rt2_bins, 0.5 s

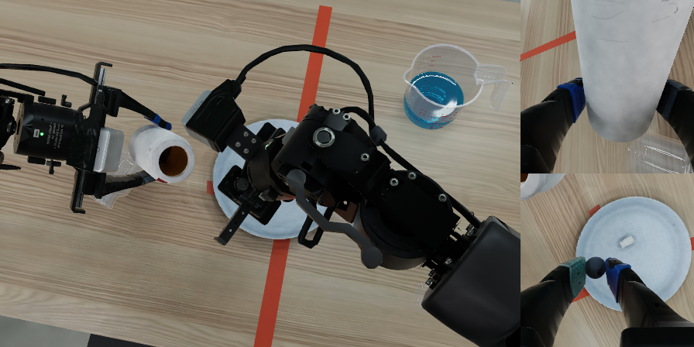R 273 43 113, 23 36 -90, 90 -44 6, 15. L 301 155 92, 21 -82 -53, -88 8 -47, 50. Camera 57 -6 656, 38 6 -92, 15 -99 0

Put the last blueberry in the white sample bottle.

0 114 166 181 167 117 69 231 128 128 128 128 128 128 187
